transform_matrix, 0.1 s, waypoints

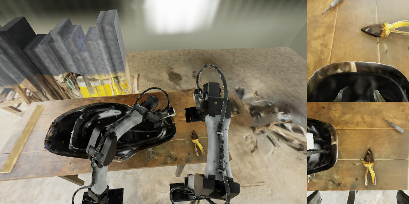R 270 -276 300, 44 -1 -90, 0 -100 1, 93. L 348 -149 134, 4 -71 -70, -100 -4 -2, 36. Camera -106 -53 892, 63 -3 -77, -8 -100 -3
right matrix: 0.898 -0.002 0.441 0.270 0.001 -1.000 -0.006 -0.276 0.441 0.005 -0.898 0.300; gripper: 0.093
left matrix: 0.015 -0.999 0.038 0.348 -0.704 -0.038 -0.709 -0.149 0.710 -0.016 -0.704 0.134; gripper: 0.036

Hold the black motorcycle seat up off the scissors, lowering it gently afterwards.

left matrix: 0.025 -0.999 0.038 0.347 -0.677 -0.045 -0.735 -0.139 0.736 -0.007 -0.677 0.163; gripper: 0.000
